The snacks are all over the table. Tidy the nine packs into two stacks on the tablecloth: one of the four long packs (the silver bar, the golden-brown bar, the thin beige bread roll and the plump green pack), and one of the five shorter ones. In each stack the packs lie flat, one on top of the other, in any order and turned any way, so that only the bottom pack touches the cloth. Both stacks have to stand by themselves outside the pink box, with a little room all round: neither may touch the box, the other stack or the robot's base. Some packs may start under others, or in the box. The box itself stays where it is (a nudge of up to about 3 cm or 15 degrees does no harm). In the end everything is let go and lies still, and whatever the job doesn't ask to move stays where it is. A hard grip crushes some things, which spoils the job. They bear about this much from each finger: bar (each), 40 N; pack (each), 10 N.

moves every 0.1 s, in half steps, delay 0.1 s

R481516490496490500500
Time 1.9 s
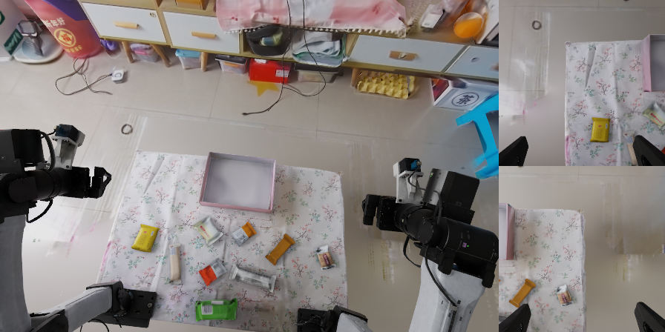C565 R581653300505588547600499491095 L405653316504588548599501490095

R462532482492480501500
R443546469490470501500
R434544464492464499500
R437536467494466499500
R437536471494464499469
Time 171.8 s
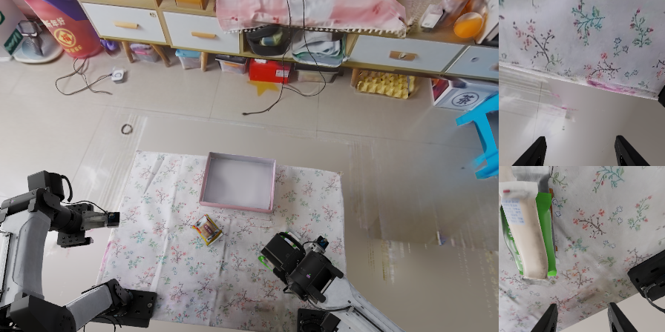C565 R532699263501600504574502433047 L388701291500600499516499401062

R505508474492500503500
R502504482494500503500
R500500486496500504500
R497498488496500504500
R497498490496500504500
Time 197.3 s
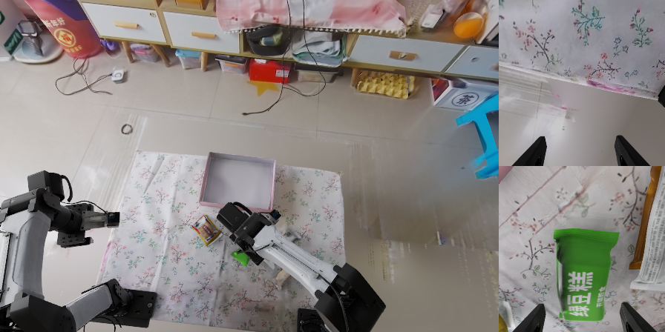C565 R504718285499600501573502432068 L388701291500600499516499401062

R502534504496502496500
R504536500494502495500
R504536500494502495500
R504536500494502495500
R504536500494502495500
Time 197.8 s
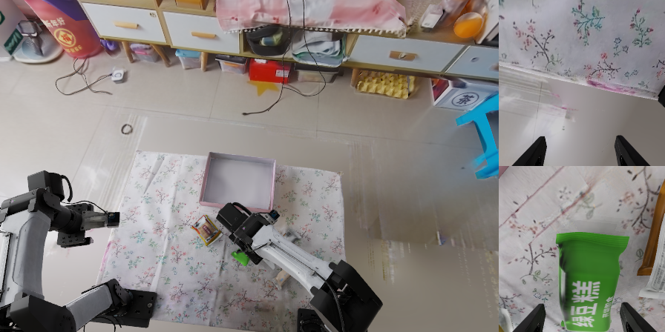C565 R503721285498600502573502432068 L388701291500600499516499401062

R504538500496502496500
R506534501
R506534501
R504534502
R504532500494502497500
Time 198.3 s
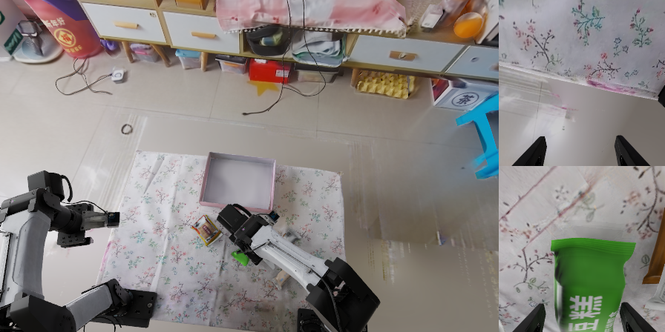C565 R503724285498600502573502432068 L388701291500600499516499401062

R504528500494502495500
R506522501494502495500
R504520498494502495500
R504518498496502498500
R504518498494502497500
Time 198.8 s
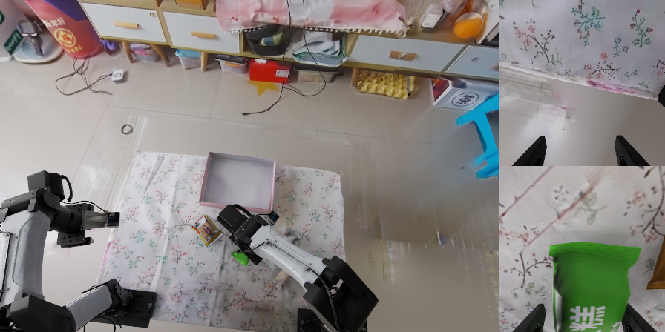C565 R503725285499600502573502432068 L388701291500600499516499401062

R504516498
R504512498
R500504498
hold
hold
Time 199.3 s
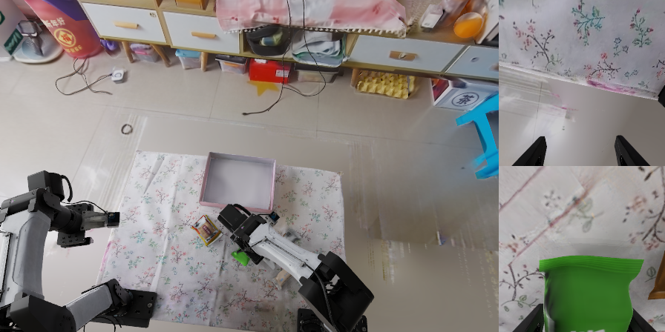C565 R504728286501600500572499431068 L388701291500600499516499401062

hold
hold
hold
hold
R500498500502500500484
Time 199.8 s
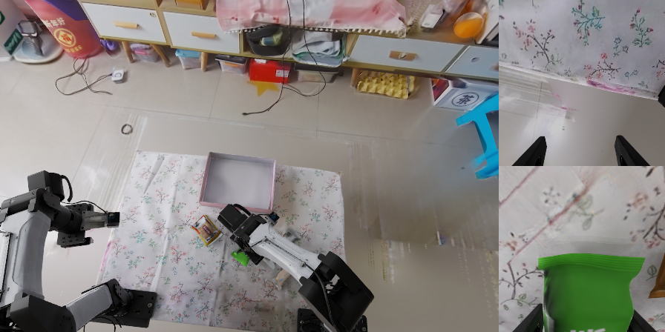C565 R504728285500600499572499431068 L388701291500600499516499401062

R500498500502500500484
R500498500502500500492
hold
hold
hold
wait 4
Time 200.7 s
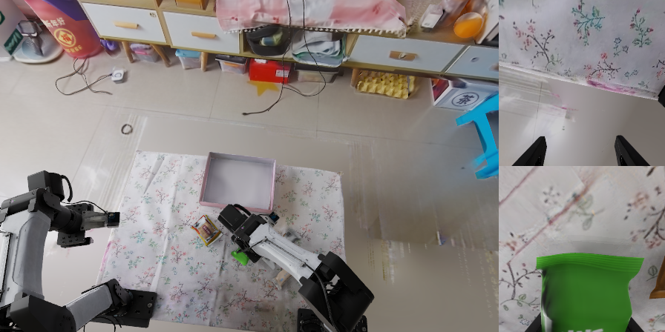C565 R504728285500600499572500431054 L388701291500600499516499401062

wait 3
R502476502
R502454502
R527428497498498498500
R549410493498496496500
R574424488496496496500
R582446483495494493500
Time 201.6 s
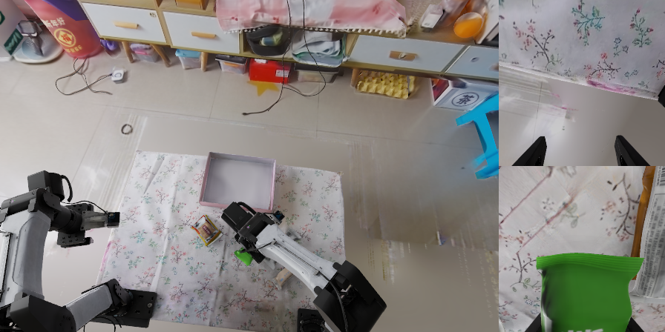C565 R508719285499600500571500430054 L388701291500600499516499401062

R579474479493492491500
R555492478491490491500
R544502483491490493500
R536504488494492495500
R538504488494492495500
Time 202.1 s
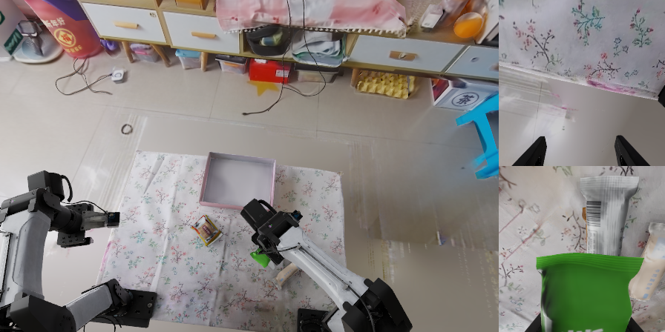C565 R520714283502600498572497430054 L388701291500600499516499401062

R533502490496492498500
R525500495498492498500
R519506496498494498500
R510510497
R506514499
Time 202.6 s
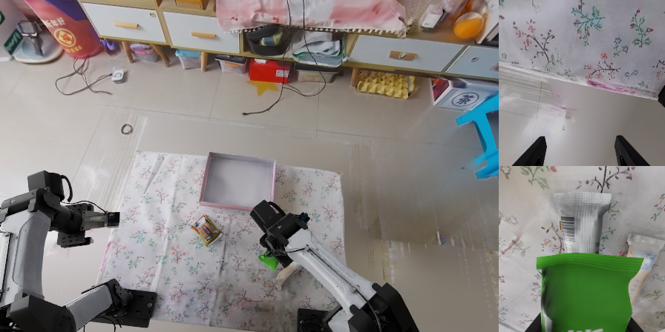C565 R525715281504600496572495431054 L388701291500600499516499401062

R504516502
R501512506
R499506508
R499502508
R499502506
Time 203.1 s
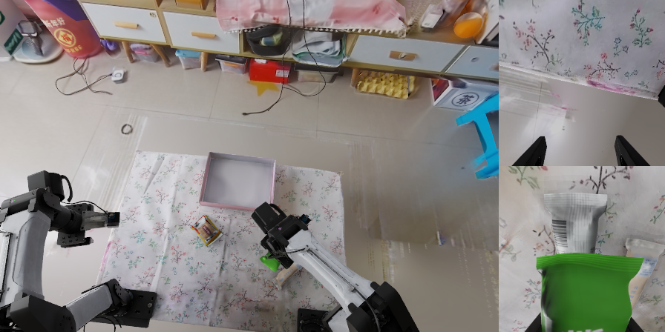C565 R526717280504600496572494431054 L388701291500600499516499401062

R500502504
R500502504
hold
hold
hold
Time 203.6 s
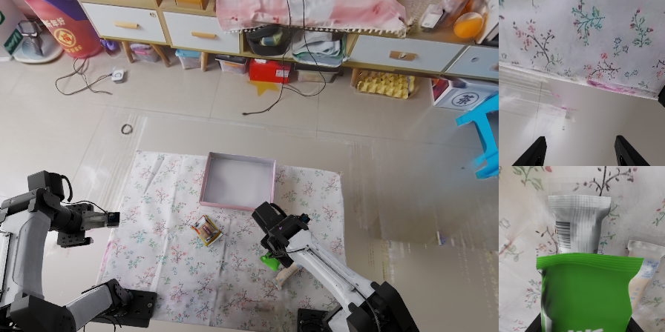C565 R526717281504600497573495432054 L388701291500600499516499401062

hold
hold
R500508500
R500514500
R502514498
R502516496
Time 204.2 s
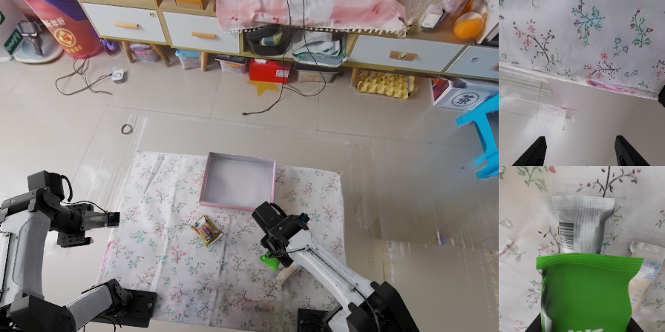C565 R526718281504600497574496433054 L388701291500600499516499401062

R502514496
R502512498
R502510498
R502508498
R502506496
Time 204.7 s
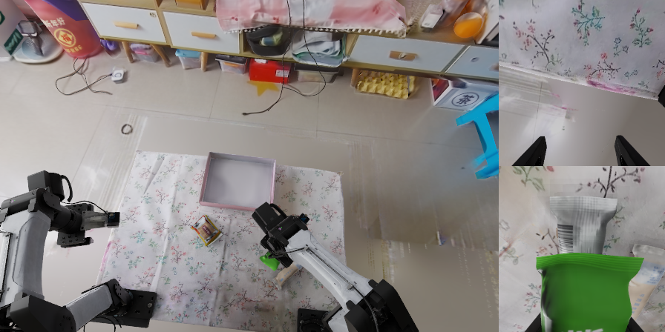C565 R526719281503600497574496433054 L388701291500600499516499401062

R502506496
R502506496
R502506496
R502504496
hold
hold
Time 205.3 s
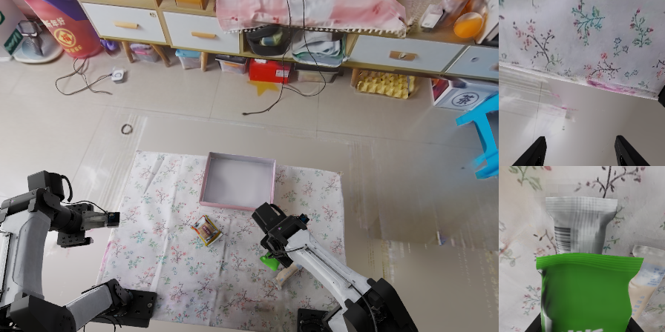C565 R526720281504600497574495433054 L388701291500600499516499401062

hold
R500500498498500500506
R500500498498500500506
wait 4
R500498500500500500509
R500498498500500500509
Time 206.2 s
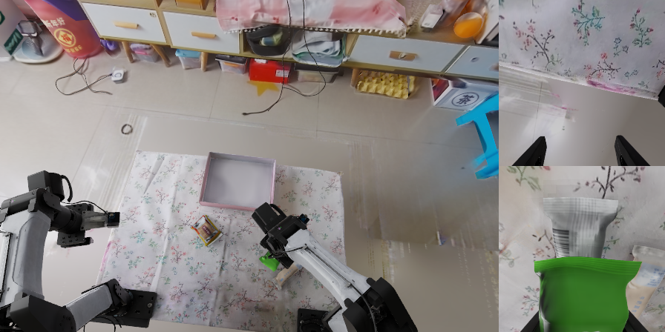C565 R526720281504600496574495433061 L388701291500600499516499401062

hold
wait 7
R498488502
R498474502
R498454504
R493434509504500504500
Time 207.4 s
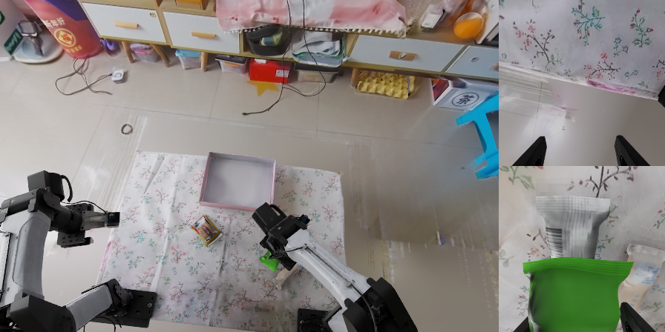C565 R527719280505600495574492433068 L388701291500600499516499401062

R495426506507500509500
R502426498507500509500
R511444489505500509500
R514458485503500508500
R509474491501498506500
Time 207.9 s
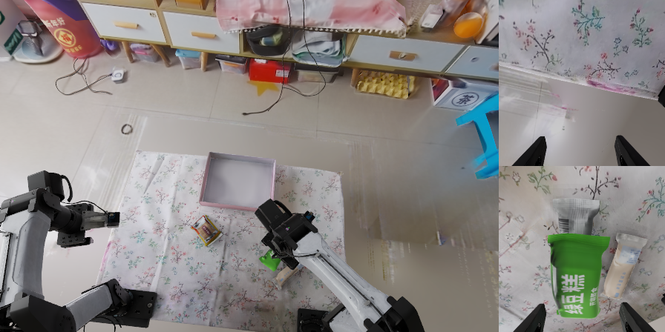C565 R527708280502600499573498432068 L388701291500600499516499401062

R503486494
R498494496
R496494500
R496496500
R496494500
